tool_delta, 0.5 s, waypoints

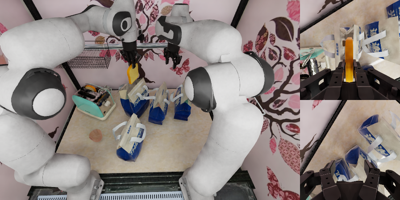R 130 511 741, -5 100 -2, 60 1 -80, 58. L -111 459 665, -1 100 -1, 88 0 -47, 13. Camera 881, -1 76 65, 100 1 0

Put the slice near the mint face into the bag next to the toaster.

R500500500500500500499 L503481566497500503487
